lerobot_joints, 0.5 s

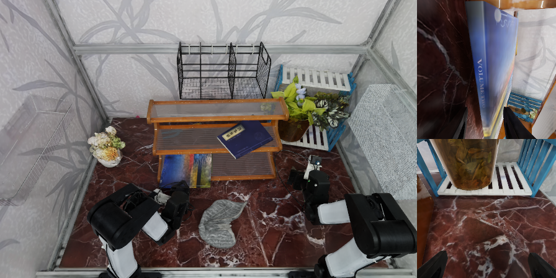R joints 2 92 20 48 13 5, 378 -333 72, 89 -20 -41, -22 -98 1, 92. L joints -37 103 17 58 -28 -103, 329 151 35, 90 -10 -42, 41 -6 91, 44. Camera -125 52 885, 64 0 -77, 0 -100 0
{"right_j1.pos": 1.5, "right_j2.pos": 91.9, "right_j3.pos": 19.6, "right_j4.pos": 47.5, "right_j5.pos": 12.7, "right_j6.pos": 4.8, "right_grip.pos": 100, "left_j1.pos": -36.9, "left_j2.pos": 102.7, "left_j3.pos": 17.1, "left_j4.pos": 57.6, "left_j5.pos": -27.7, "left_j6.pos": -103.1, "left_grip.pos": 47}

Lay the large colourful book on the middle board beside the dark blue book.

{"right_j1.pos": 1.5, "right_j2.pos": 91.9, "right_j3.pos": 19.6, "right_j4.pos": 47.5, "right_j5.pos": 12.7, "right_j6.pos": 4.8, "right_grip.pos": 100, "left_j1.pos": -36.5, "left_j2.pos": 103.0, "left_j3.pos": 18.1, "left_j4.pos": 57.3, "left_j5.pos": -28.1, "left_j6.pos": -103.6, "left_grip.pos": 49}
